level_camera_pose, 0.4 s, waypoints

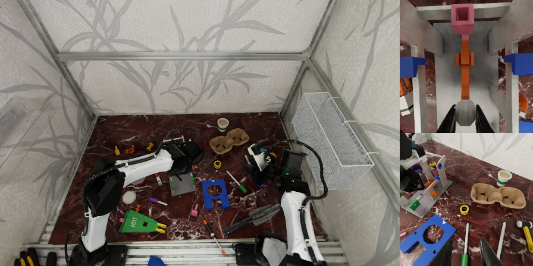R 188 692 406, -55 50 67, 77 0 64, 35. L -95 819 454, -10 92 39, 97 1 23, 23. Camera 892, 0 78 63, 100 0 0
R547673352445550567577500564035 L476705364490592539597501523023

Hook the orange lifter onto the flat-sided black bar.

L477707363488587548597500524039
